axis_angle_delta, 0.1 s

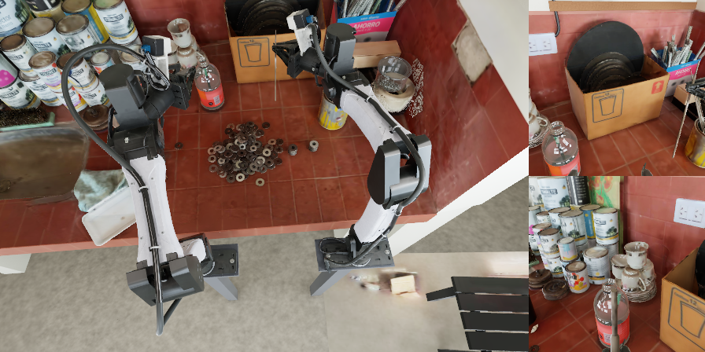R 474 -18 369, 63 77 -10, 77 -64 -4, 3. L 339 202 431, 90 -43 -13, -43 -90 3, 33. Camera -198 44 902, 47 -1 -88, -5 -100 -2

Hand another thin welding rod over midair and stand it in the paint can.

right position: 0.1 -3.8 0.3; rotation: -0.08 -0.19 -0.98 5.3; gripper: 0.0
left position: -0.8 1.0 -0.1; rotation: 0.77 0.32 0.55 2.0
